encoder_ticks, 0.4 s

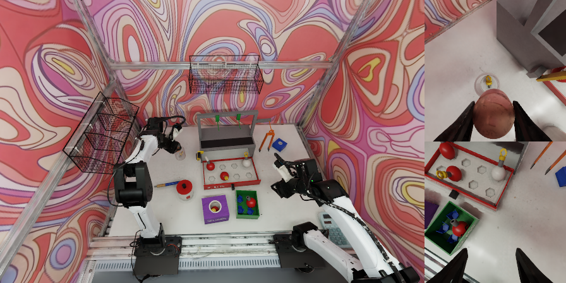R joints 13 47 47 -56 -8 -14, 206 -231 175, 49 27 -83, 49 -87 1, 63. L joints 1 106 86 -41 20 34, 454 260 150, 46 -33 -82, -61 -79 -2, 51. Camera -140 69 891, 64 -1 -77, -2 -100 -1
2200,2582,2581,1409,1953,1891,63,2061,3249,3027,1580,2274,2438,51

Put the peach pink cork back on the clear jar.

2200,2582,2581,1409,1953,1891,65,2047,3381,3200,1485,2242,2423,50
